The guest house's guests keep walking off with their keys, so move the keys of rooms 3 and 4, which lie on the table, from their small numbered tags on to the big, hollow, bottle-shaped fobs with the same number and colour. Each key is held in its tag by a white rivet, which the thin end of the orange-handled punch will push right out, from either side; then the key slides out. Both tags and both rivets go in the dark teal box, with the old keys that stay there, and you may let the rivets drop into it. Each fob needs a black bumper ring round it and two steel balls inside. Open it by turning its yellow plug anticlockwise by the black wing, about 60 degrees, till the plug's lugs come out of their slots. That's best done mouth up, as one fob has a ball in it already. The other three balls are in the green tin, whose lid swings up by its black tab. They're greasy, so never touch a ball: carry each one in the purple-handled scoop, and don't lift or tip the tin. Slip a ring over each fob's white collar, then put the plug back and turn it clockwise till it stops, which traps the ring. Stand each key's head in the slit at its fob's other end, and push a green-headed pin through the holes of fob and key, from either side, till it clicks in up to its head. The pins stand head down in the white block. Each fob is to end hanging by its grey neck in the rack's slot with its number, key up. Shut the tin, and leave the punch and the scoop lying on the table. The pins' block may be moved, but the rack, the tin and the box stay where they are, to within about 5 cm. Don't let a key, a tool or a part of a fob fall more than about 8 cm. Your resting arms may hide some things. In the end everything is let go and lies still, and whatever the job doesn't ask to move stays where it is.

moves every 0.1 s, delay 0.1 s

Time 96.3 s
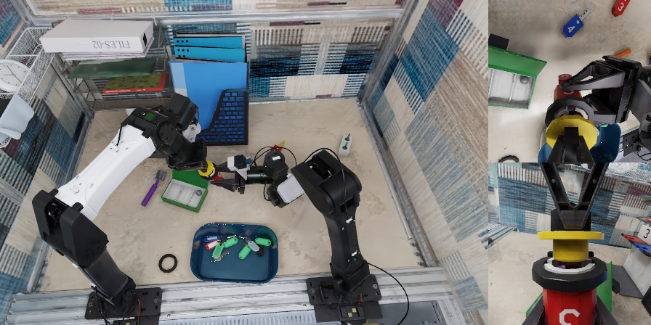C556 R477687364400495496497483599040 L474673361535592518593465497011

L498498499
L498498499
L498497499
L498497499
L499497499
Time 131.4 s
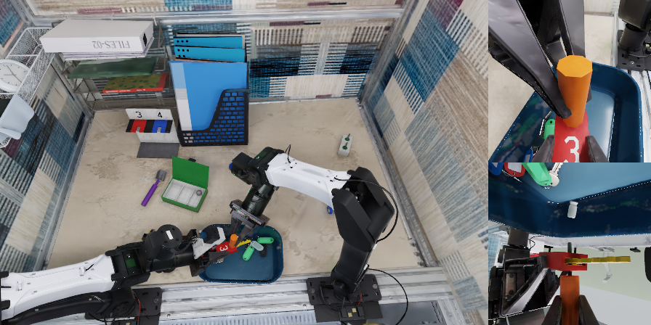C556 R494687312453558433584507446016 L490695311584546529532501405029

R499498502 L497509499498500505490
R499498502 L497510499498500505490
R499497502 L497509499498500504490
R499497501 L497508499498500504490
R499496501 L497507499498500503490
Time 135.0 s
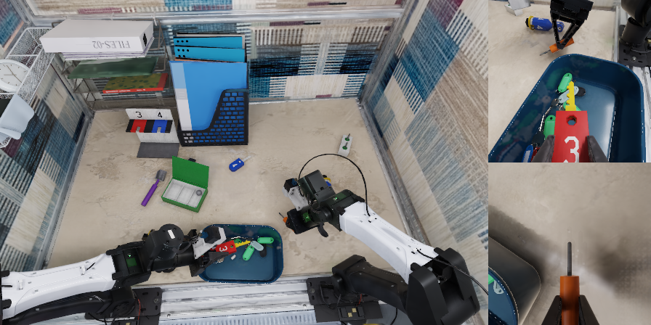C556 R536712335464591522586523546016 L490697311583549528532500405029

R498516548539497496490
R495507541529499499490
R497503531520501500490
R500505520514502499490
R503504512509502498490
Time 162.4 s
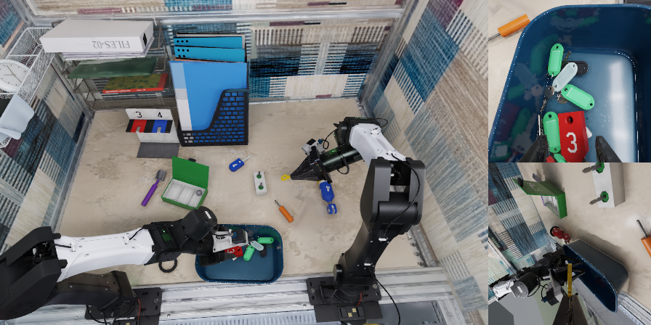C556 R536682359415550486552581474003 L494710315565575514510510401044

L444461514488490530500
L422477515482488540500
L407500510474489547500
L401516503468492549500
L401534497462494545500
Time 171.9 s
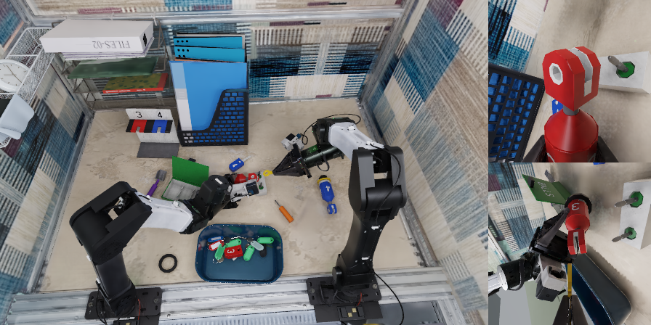C556 R524688367412544482546588490003 L496707372542546578533573440041

L503490504503500498490
L501494502
L500498501
hold
hold
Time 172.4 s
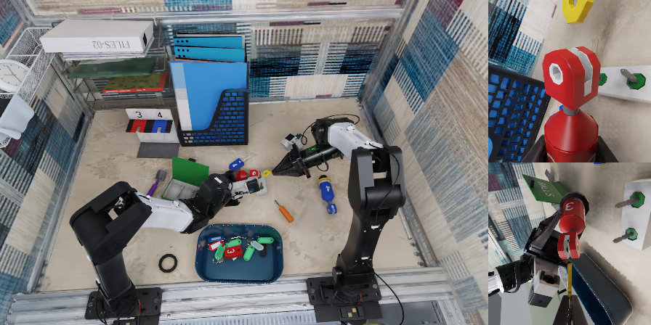C556 R524688367412543482545589490003 L497704373543542580535574442041

L499500500496503502490
L498500501492506503490
L498500500487511504490
L497500498483514505490
L497504495483515506490
L499510490482515507490
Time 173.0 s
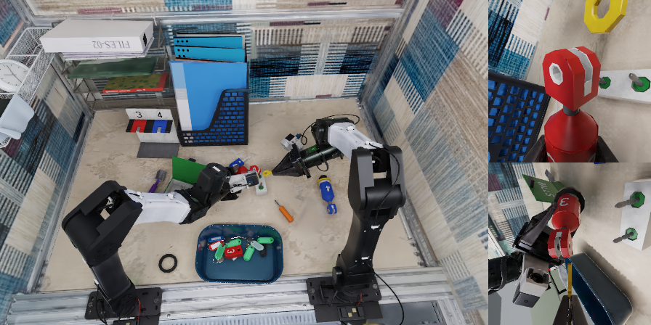C556 R524688367412543482545589490003 L498702376547547574531570436041

L499515486485513507490
L498515485489509506490
L496513487492506504490
L496509490495504503490
L497506493496503502490
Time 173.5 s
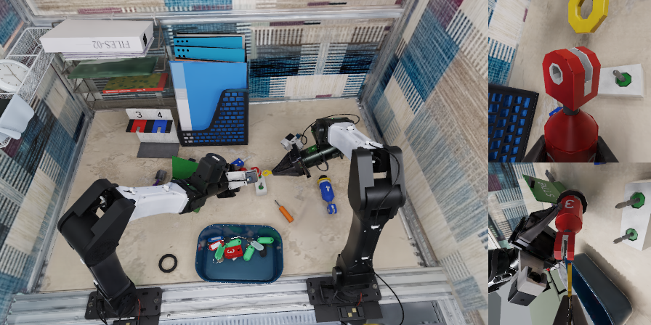C556 R524688367412543482545589490003 L498703375552558562521562424041

L497505494497503502490
L497504495497502501490
L497502497
L498500499
hold
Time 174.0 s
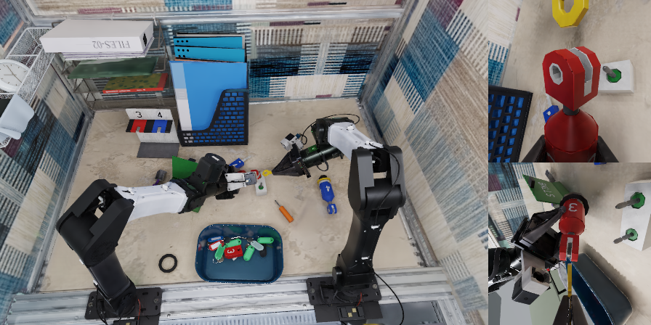C556 R524688367412543482545589490003 L498704373553561559519560422041

hold
L500502500
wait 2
R498499497500504500498
R494497494500509500498
R493498494500509500498
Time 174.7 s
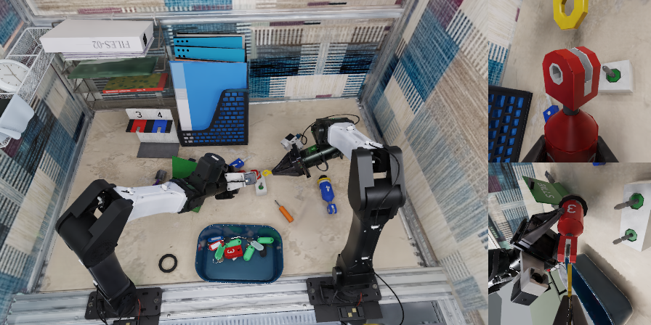C556 R523688367412543483545588489003 L498704373553561559519559422041

R493493499503506501498
R494493507504504501498
R496498505503502501498
R496499502
R496499500
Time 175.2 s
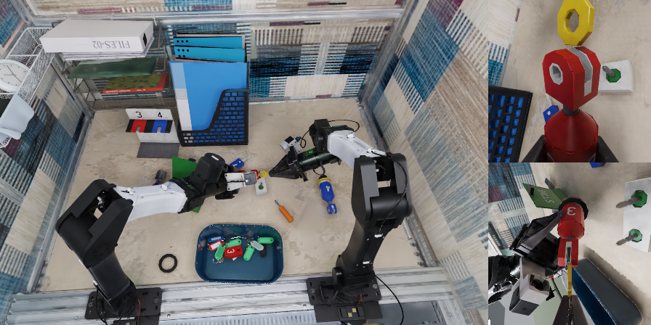C556 R521689366411544488545588485003 L498704373553561559519559422041

R497500499
R497500498
R499499498
R499499498
R500498498
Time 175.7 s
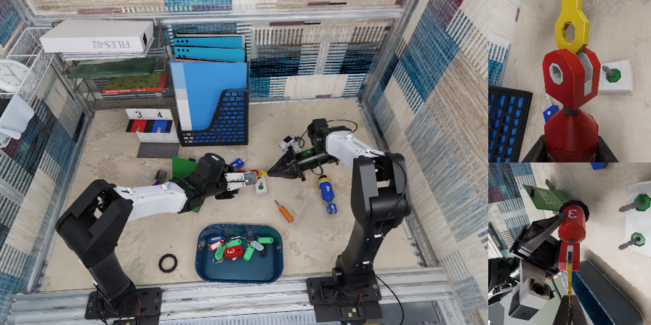C556 R520689366411544488545588486003 L498704373553561559519559422041

R500499498
R500498498
R500498498
R501498498
hold
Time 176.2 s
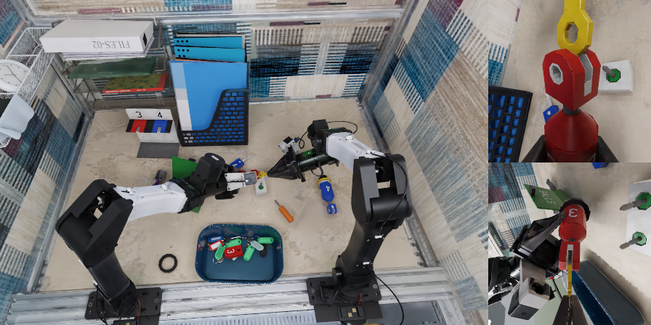C556 R520689366410543489544589486003 L498704373553561559519559422041

hold
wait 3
R499501502500500498498
R498502502
R497502503499500497498
R496502504499500496498
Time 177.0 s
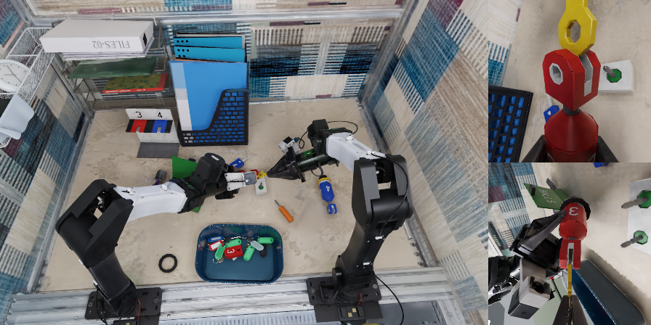C556 R520689365411543489545588486003 L497704373553561559519560422041

R495503505499500496498
R495502507499501496498
R495502508500501497498
R496502508
R495502508501501497498
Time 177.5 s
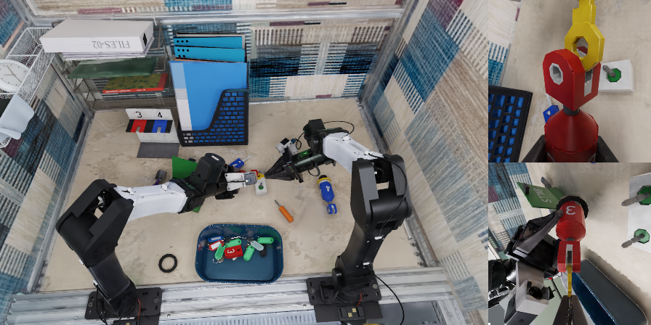C556 R518690365412546487548586484003 L497704373553561559519560422041

R495502508501501497498
R495502508500500496498
R496502508500500496498
R496502508500501496498
R496503507
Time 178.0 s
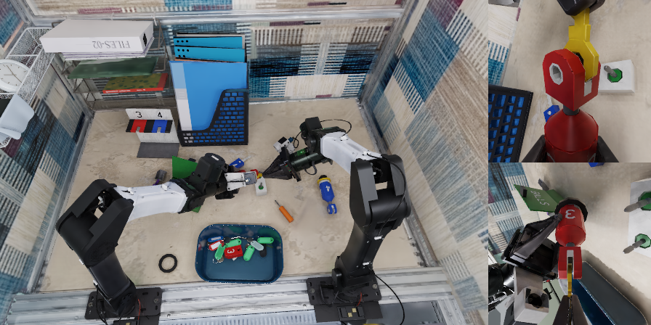C556 R516690366414549488551585485003 L497704373553561559519560422041

R496503506
R497503505
R497502505
R497502505
R497502505
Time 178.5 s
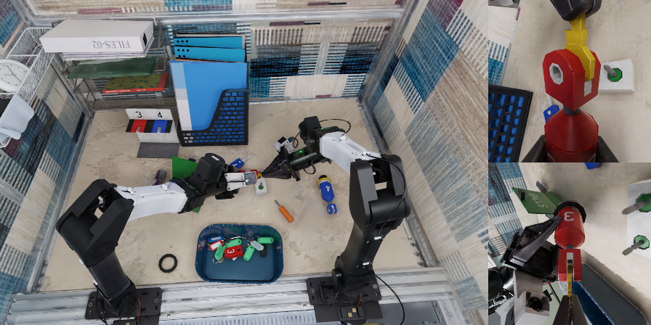C556 R516690366414550488552584483003 L497704373553561559519560422041

R498502504
R498502504
R499501503
R499501502
hold
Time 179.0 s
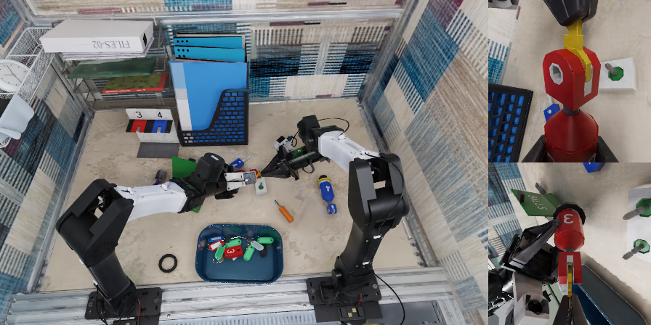C556 R515691367415551488553584484003 L497704374553561559519560422041

hold
hold
R500500500500500501520
R500500500500500501520
R500500499499500501515
hold
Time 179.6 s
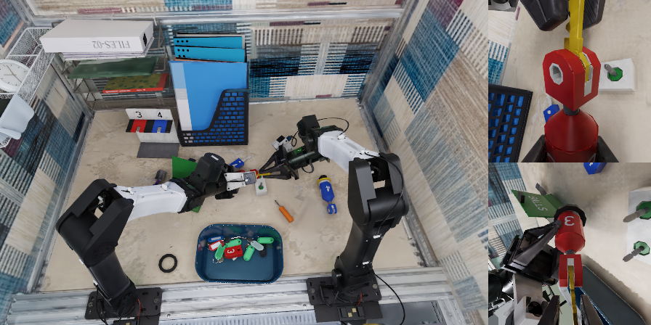C556 R515691368415551489552584484021 L497704373553561559519559422041

hold
hold
R510495497
R519490495
R525486492
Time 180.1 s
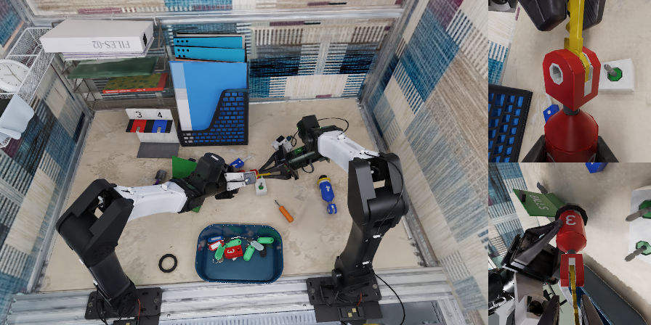C556 R515690367414550488552584484021 L497704373553561559519559422041

R529483491
R519487490
R510489490
R504492492
R503493494
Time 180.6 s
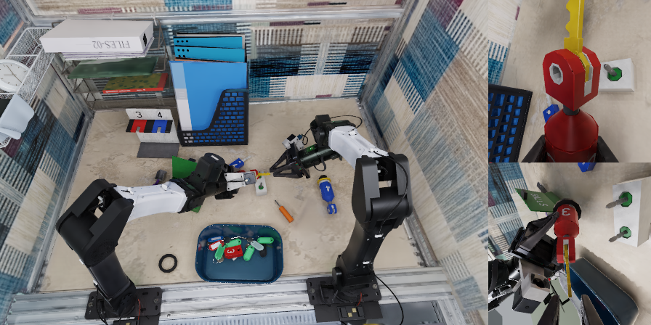C556 R523688367414550488552584482021 L497704373553561559519559422041

R502493496
R501493497
R501493498
R501493498
R501494499
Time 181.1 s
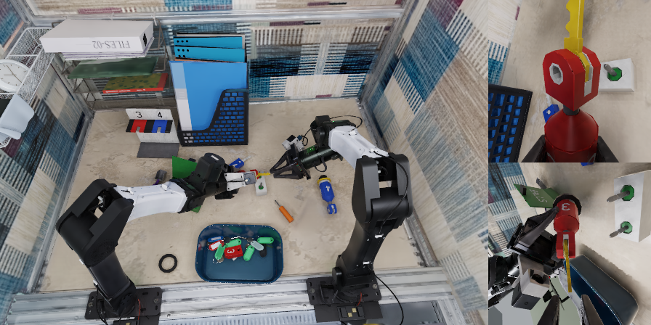C556 R523687365415550487552584483021 L497704373553561559519559422041

R501497500
hold
hold
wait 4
R510505500505500493500 L500498501501494505490
R521509499509500487500 L501497501502488510490
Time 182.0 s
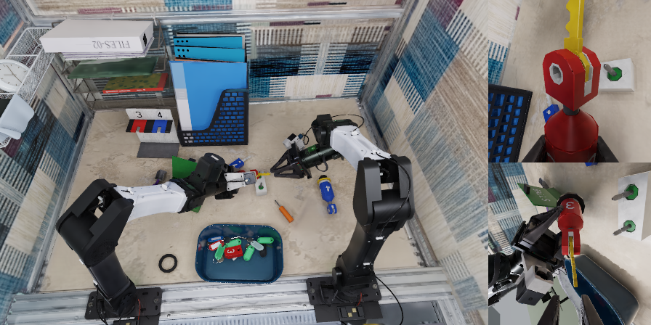C556 R523685365414550488552584484021 L497705373552561559519559422041

R537516498516500477500 L503494503503482515490
R549523495520499468500 L506489506503477517490
R558530493521499462500 L502492508502473519490
R562534495522500458500 L494499508500470521490
R565535497521501455500 L487505505497469524490
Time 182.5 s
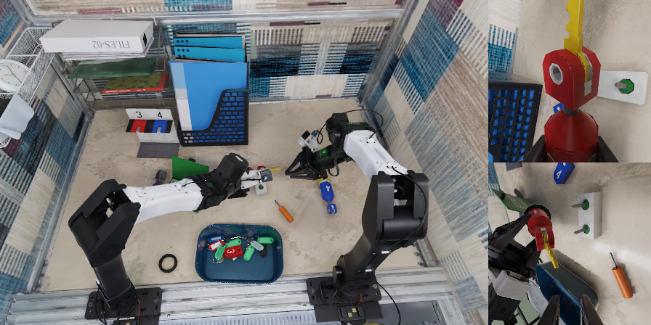C556 R535687364427568500568573499021 L502700374534565568521565427041

R568535500520502454500 L483506503496468525490
R569532503519503453500 L481505501495468526490
R571531504518505453500 L479504498494468527490
R563526506515505458500 L477512494494475523490
R556520508513506463500 L474520490495481520490
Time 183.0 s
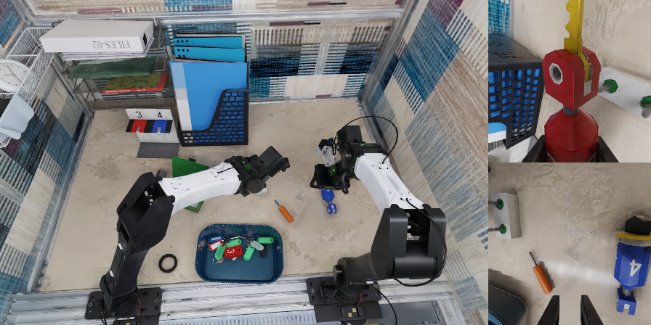C556 R558698361471593523596527512021 L506699378493572569530567432041

R541512510510505474500 L471520488497488517490
R527507509507504483500 L477512492499492513490
R517503509505503489500 L486502496501495509490
R512502507503502493500 L490498498502496507490
R510503504502502494500 L492497499503497506490
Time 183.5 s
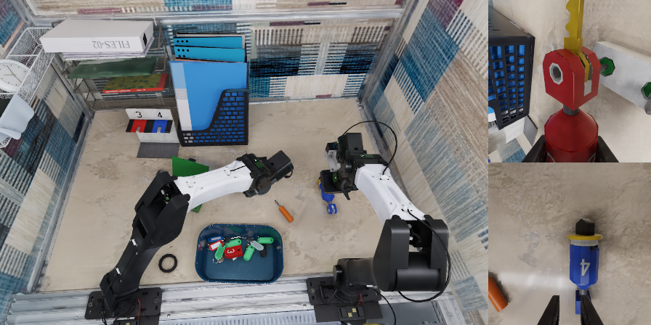C556 R567702362492594532599505511021 L501704375477575562530566432041

R509503504502502495500 L493499499503497506490
R507504503502502496500 L493501498502498506490
R505503501501501497500 L495502499501499504490
R503501501 L497500500
R501500501 L498498501
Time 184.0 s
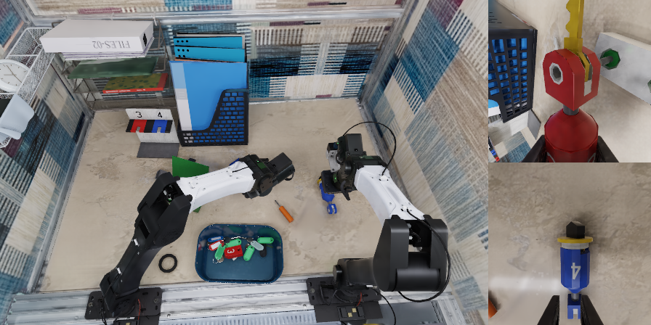C556 R570702363497594534600500510021 L499704375472572563529569433041

L500499500
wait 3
L500500500
L499501500
L499503500
L499505500
L498507499
L498509499
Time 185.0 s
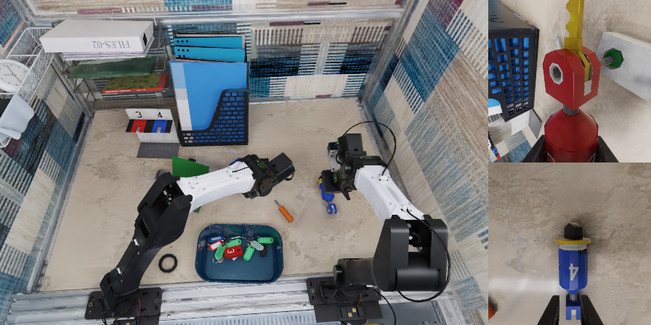C556 R570702364497594535600499509021 L499704375472572564529570434041

L498509499
L499509500
L498511499
L498513499
L498514499
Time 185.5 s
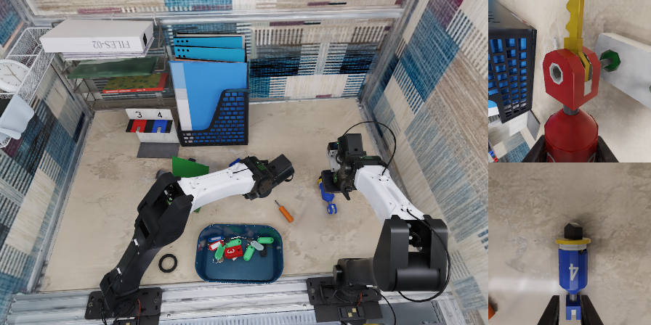C556 R570702364497594535600499509021 L499705375472572564529570434041

L498513500
L498515499
L498517499
L498516499
L498517499
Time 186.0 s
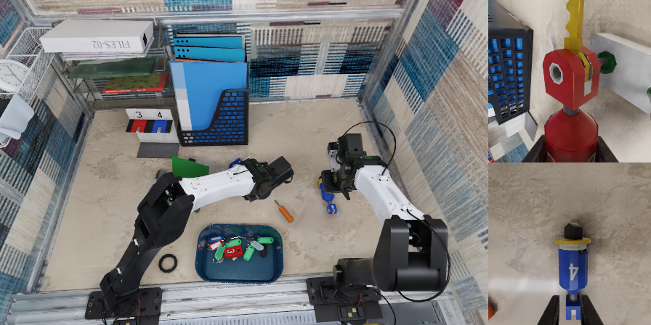C556 R570702364497594535600499509021 L499707375473571564530570435041

L497517498
L497516498
L496516497498501502490
L496515497498501502490
L496515497498501502490
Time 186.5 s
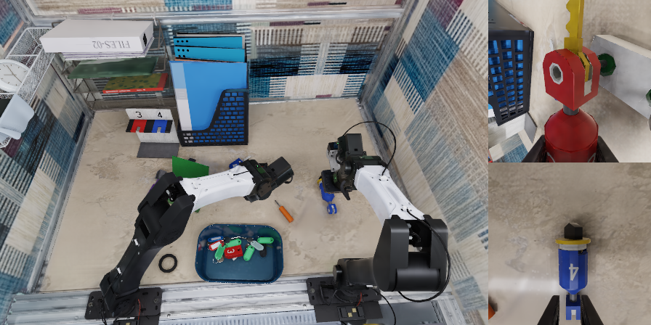C556 R570702364497594535600499509021 L499708376473571565530570436041

L497512497497501502490
L498509498498501502490
L498507498
L498505499
L499502499
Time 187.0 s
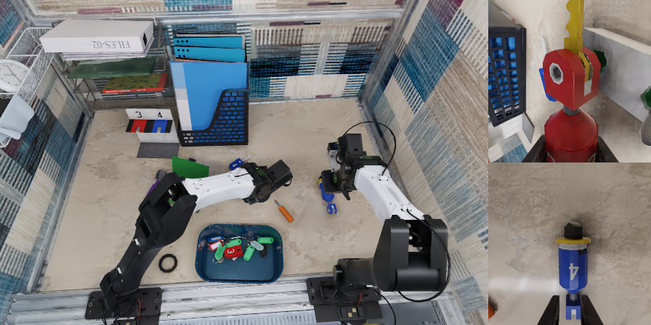C556 R570702363497594534600499509021 L499711375472571565529570435041

hold
hold
L499504499
L500506499
L499509499498500501490
L499510498
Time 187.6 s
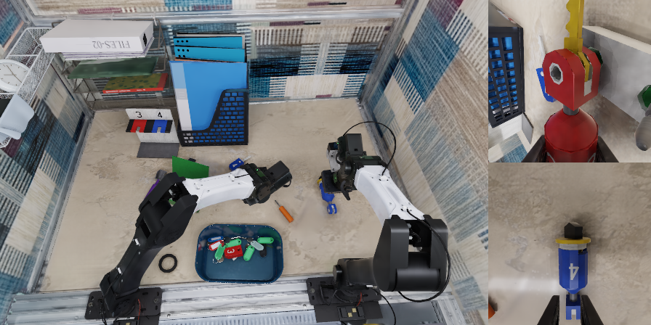C556 R570702363497594534600499509021 L498712375472571565528570435041

L497514496496501502490
L496516494494501503490
L495517492493502504490
L493521490491502505490
L492524488490502506490
L491526487489502506490
L491526487489502506490
L491526487489502506490
L491526487490502506490
L491526487490502506490
L491526487490502506490
L491525487489502506490
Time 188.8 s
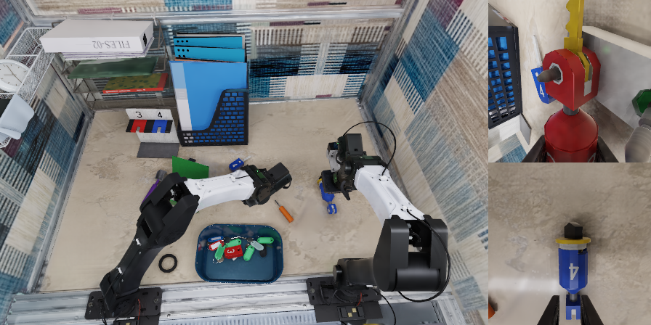C556 R570702363497594534600499509022 L498714375472571564528570434041

L491525487489502506490
L491525487489502506490
L494520490492502505490
L497514493494501503490
L499509496496501501490
L500505499498500500490
L501502500499500499490
L503500501500500498490
L503498501
L502495500
L502493500
L502491501
L502488501
L502486501
L503483501
L502481501
L503479502
L503477503
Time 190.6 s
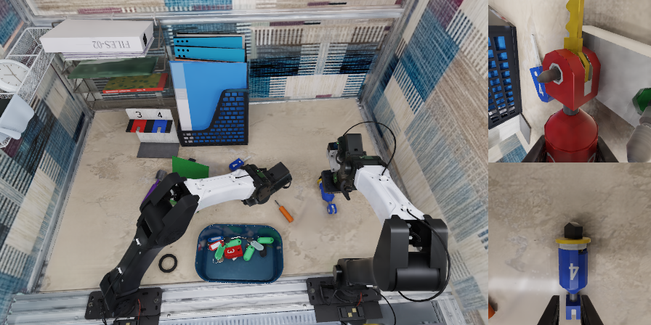C556 R570702363497594534600499509022 L498714374472572563527569433041

L503474503502499497490
L503472504503499497490
L504469506504499496490
L505467507505499496490
L505464508506499495490
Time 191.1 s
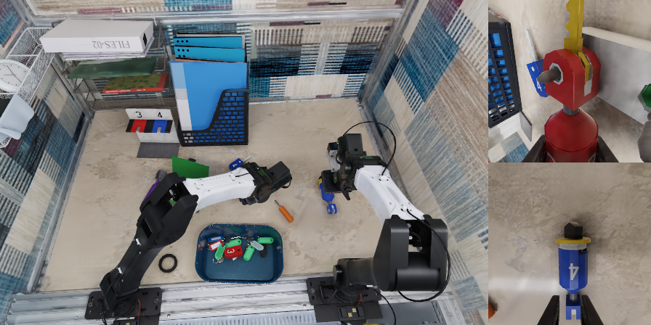C556 R570702363497594534600499509022 L497713373470574560524567430041

L506462509506498494490
L505465509507498494490
L506467509507498494490
L505470508507498494490
L506470509507498493490
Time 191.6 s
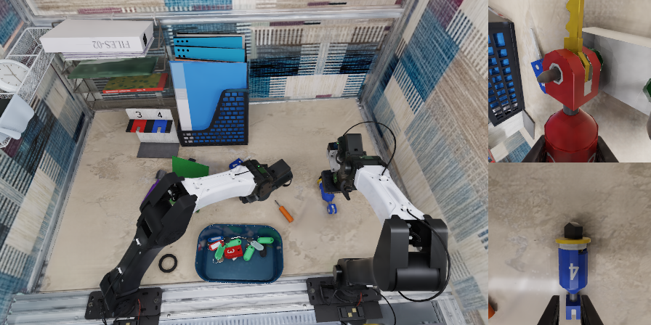C556 R570702363497594534600499509022 L497710373469574560523566429041

L506470509507498493490
L506470509507498493490
L506472508507498493490
L504475507507498494490
L502480505506498495490
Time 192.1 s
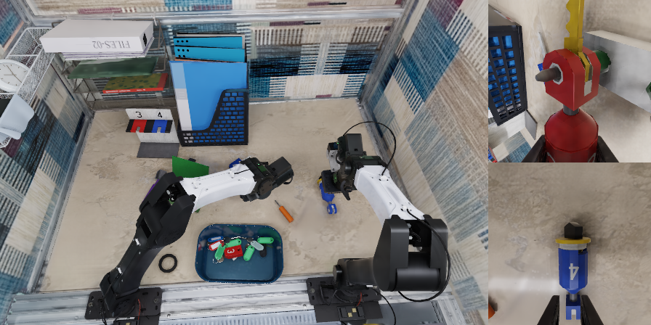C556 R570702363497594534600499509022 L498707373471574561525567430041

L501486505505498497490
L501495504503499499490
L501501502
L500504500
L500504500
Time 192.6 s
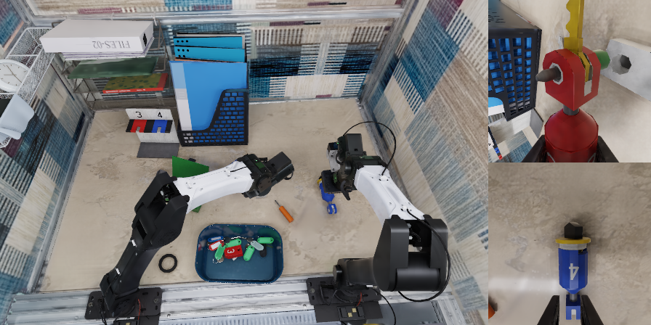C556 R570702363497594534600499509022 L499702375473572564528569434041

L500504500
L499504500
L499505499
L499504499
L499504499
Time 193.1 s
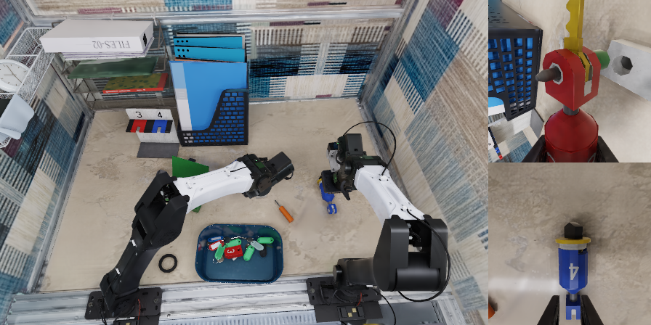C556 R570702363497594534600499509022 L499702375473572564529570434041

L499504499
L499504499
L499504499
L499504499
L499504499
L499504499
L499490499
L499476499
L498456501
L497441503
L485440504502500495490
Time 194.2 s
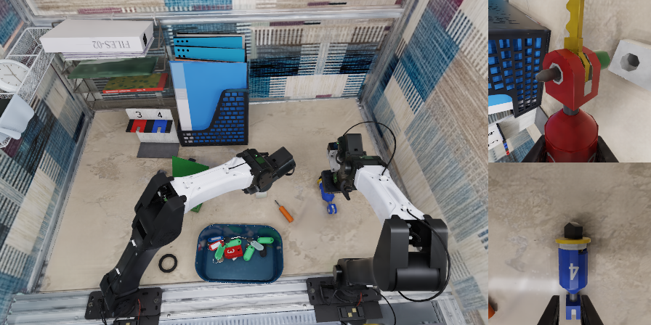C556 R570702363497594534600499509022 L499694376473571565529570435041

L473446502502502492490
L455458505504503486490
L449460512508505476490
L452467518511506468490
L461471523514508464490
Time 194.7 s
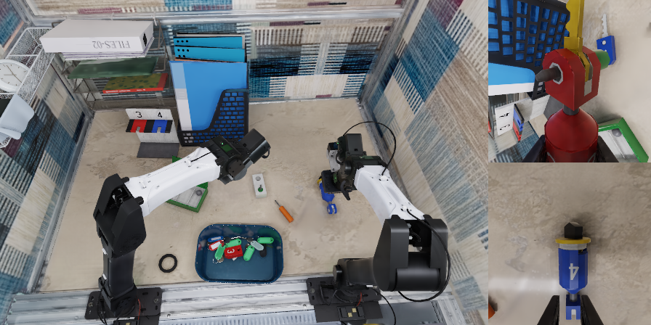C556 R570702363497594534600499509022 L481681376479572566537569437041

L471475527516510462490
L476477527517512461490
L477474528519514460490
L477469528520515460490
L478463527522516460490
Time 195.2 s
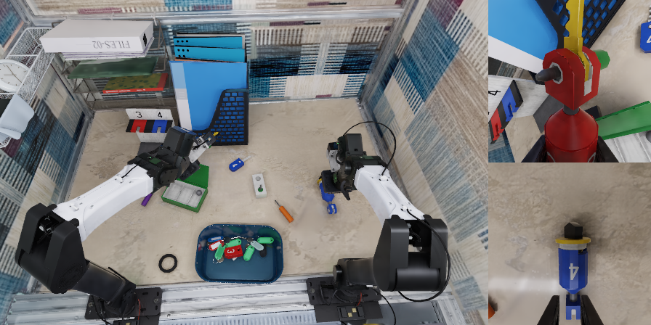C556 R570702363497594534600499509022 L454683381502568574562557446041

L479460526523517461490
L478459524524518461490
L478457523524519462490
L477456521525519462490
L477458520525519463490
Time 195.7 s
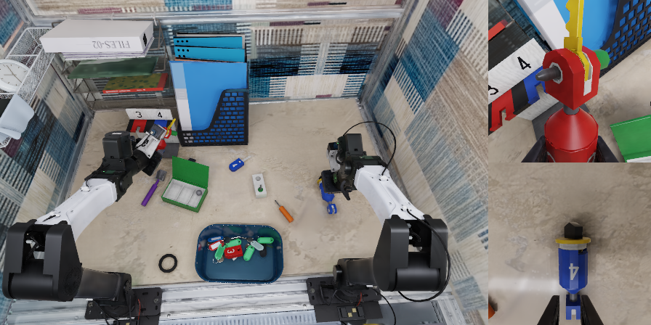C556 R570702363497594534600499509022 L431683389525550583582534455041

L476467517523520464490
L474472514522520465490
L477482510521520469490
L481491506521519474490
L495505500520518483490
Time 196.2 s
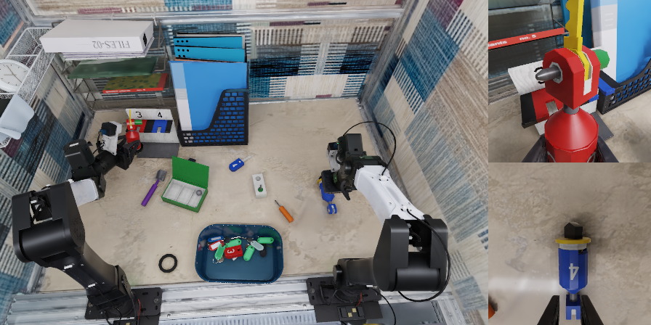C556 R570702363497594534600499509022 L410686398541521589590502457041

L505516495518516491490
L514518494517515497490
L517519496516513501490
L517506505515511503490
L515493515514510504490
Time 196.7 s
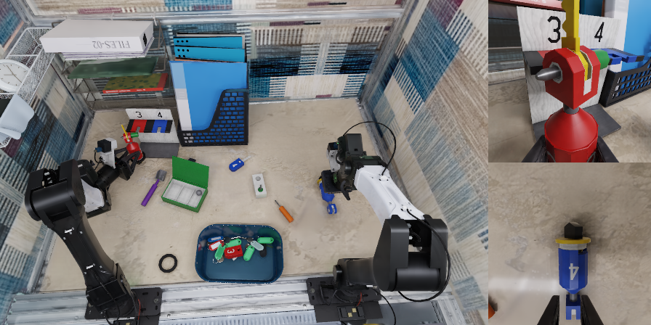C556 R570702363497594534600499509022 L407703399548509587588491453041

L513479514515509505490
L513478508513508505490
L512485499509507503490
L511490497507507503490
L511490497507507503490
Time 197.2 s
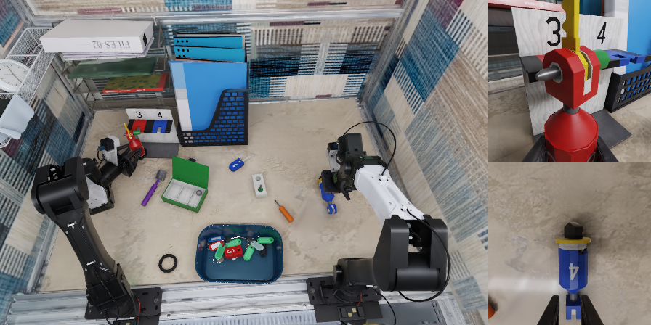C556 R570702363497594534600499509022 L407703404550505587587495450041

L511490497507507503490
L510491497506507502490
L508493498505506502490
L505495499503504501490
L502497499
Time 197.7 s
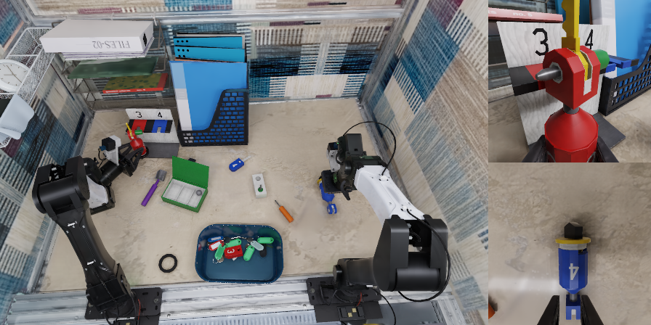C556 R570702363497594534600499509022 L410701403554501584584500446041

hold
hold
hold
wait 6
L501500503499498500490
L503499506499496501490
